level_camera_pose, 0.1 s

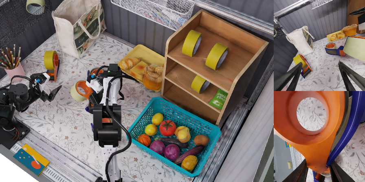R -199 1128 738, -56 83 4, 66 41 63, 47. L -395 1070 834, 59 14 79, 72 34 -60, 89. Camera 1248, 0 81 59, 100 1 0
R450782434444583504566541563047 L401768459559514579572534440089

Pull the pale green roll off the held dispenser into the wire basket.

R448775432428569509553545572002 L404765454565513575563545437090
